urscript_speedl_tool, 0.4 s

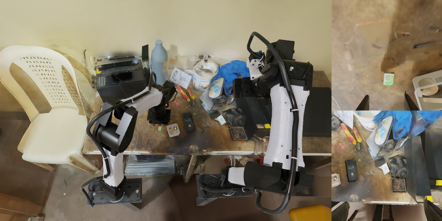R 289 536 411, 0 88 47, 100 -1 2, 92. L -35 800 417, -1 100 -3, 100 1 -10, 39. Camera 845, 0 85 53, 100 0 0

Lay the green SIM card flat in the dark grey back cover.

speedl(in_tool([0.000, 0.000, 0.000, 0.00, 0.00, 0.00]), a=5) # right
rq_move(0) # right
speedl(in_tool([0.001, 0.002, 0.023, 0.01, -0.04, 0.00]), a=5) # left
rq_move(144) # left
